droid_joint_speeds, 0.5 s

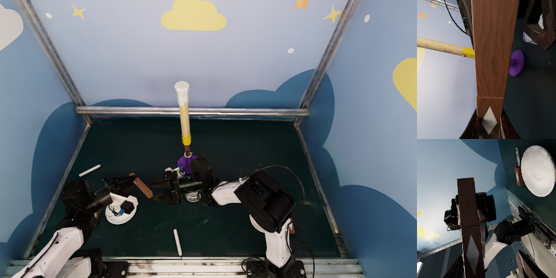R joints 45 110 52 51 -55 104, 223 117 173, -19 98 -7, -34 -13 -93, 61. L joints 7 51 12 25 52 86, 265 197 176, 67 -73 -17, -30 -6 -95, 24. Camera -125 -53 885, 64 -2 -77, -1 -100 2

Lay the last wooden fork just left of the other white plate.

[0.04, 0.05, 0.06, 0.01, 0.01, 0.01, 0.37, -0.01, 0.00, 0.00, 0.01, -0.01, -0.01, 0.86]
